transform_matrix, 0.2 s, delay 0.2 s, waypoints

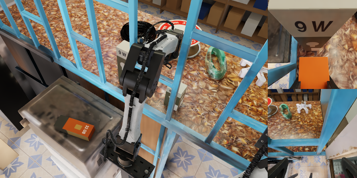R 188 -218 325, 83 -2 -55, -2 -100 0, 94. L 351 319 163, 2 64 -77, 100 -1 1, 33. Camera -231 -22 828, 52 36 -78, 57 -82 0
right matrix: 0.553 -0.024 0.833 0.188 -0.017 -1.000 -0.018 -0.218 0.833 -0.004 -0.553 0.325; gripper: 0.094
left matrix: 0.002 1.000 0.020 0.351 0.772 -0.014 0.636 0.319 0.636 0.015 -0.772 0.163; gripper: 0.033

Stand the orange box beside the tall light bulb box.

right matrix: 0.553 -0.023 0.833 0.188 -0.017 -1.000 -0.017 -0.218 0.833 -0.004 -0.553 0.325
left matrix: 0.000 1.000 0.017 0.352 0.774 -0.010 0.634 0.319 0.634 0.013 -0.773 0.160; gripper: 0.028
